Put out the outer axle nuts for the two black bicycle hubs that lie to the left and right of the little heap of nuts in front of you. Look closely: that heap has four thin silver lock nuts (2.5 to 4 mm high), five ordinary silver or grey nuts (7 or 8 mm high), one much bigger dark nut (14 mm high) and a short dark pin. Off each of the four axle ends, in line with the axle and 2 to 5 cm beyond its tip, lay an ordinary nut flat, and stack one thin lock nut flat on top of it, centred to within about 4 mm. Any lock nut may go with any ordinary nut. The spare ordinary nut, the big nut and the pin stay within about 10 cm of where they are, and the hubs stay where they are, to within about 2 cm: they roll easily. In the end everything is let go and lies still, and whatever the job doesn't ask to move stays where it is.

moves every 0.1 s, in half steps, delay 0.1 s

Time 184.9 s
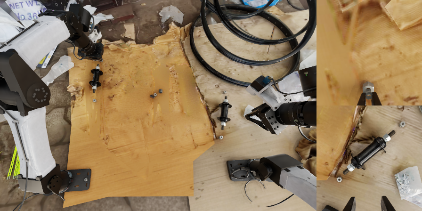C570 R572604278481594527583501555032 L424632359502597523599500488008

L498488508
L498490504
L498490504
L498490504
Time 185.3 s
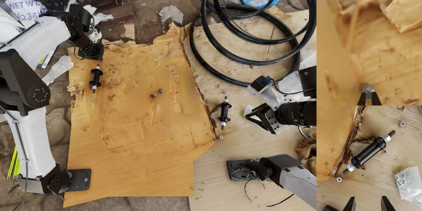C570 R572604278481594527583501555032 L424633359502597524599500488008

L498490504
L498488504
L498488504
L498490504
L498490504
L498488504
L498490504
L498490504
L498490504
L498488504
L498490504
L498490501
L498490501
L498490501
L498490501
L498490501
L498490501
L498490501
L498490501
L498490501
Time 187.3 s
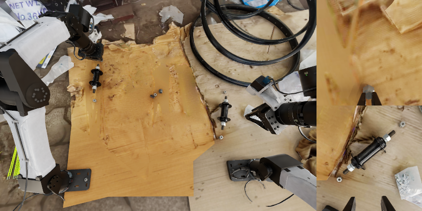C570 R572604278481594527583501555032 L424633359503597524599500488008

L498490501
L498490501
L498490501
L498490501
L498490501
L498490501501500502523
L498490501501500502523
L498490501501500502518
L501490502
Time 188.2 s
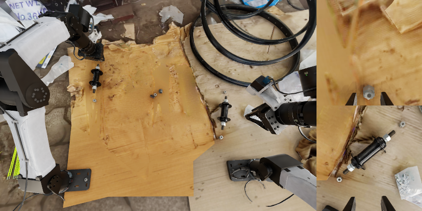C570 R572604278481594527583501555032 L424633359503597524599500488030

L500490500
L501490502
L501490502
L501490502
L501490502
L501490502
L501490502
L502490503
L500490504
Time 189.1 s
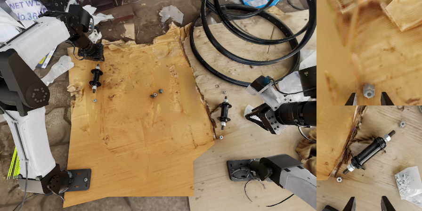C570 R572604278481594527583501555032 L424633359503597523599500488030

L502490506
L502490506
L502490506
L500494504
L502494503
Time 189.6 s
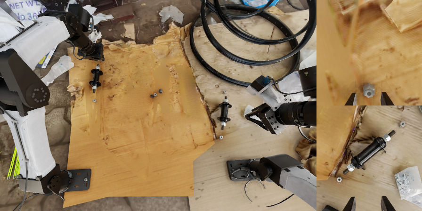C570 R572604278481594527583501555032 L424632359503597524599500488030

L502494503
L502494503
L502494503
L502494503
L502494503
L500494504
L500494504
L501494502
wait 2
L502462506504500500500
L500424512509500499500
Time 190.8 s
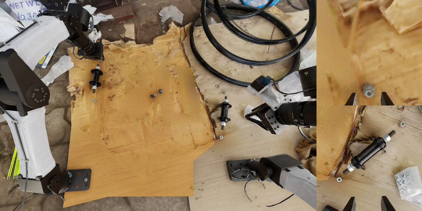C570 R572604278481594527583501555032 L424631359503597524599500488030

L500392507513502499500
L499382498515504498500
L493402452504514500500
L488420422496522500500
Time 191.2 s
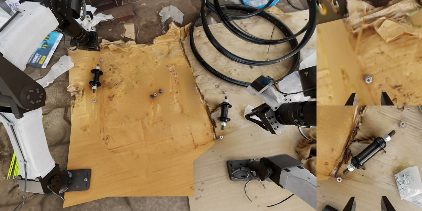C570 R572604278481594527583501555032 L424613361504594533599500486030

L484450401492526503500
L486474400493528500500
L489492409494528499500
L494494423498530497500
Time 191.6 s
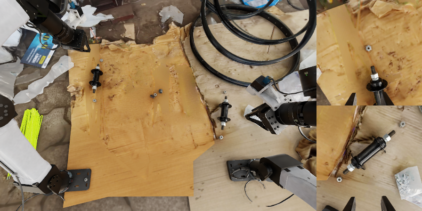C570 R572604278481594527583501555032 L421604344506595529597502474030

L495488429502530496500
L496484431504530495500
L497484433504528495500
L498486442501524494500
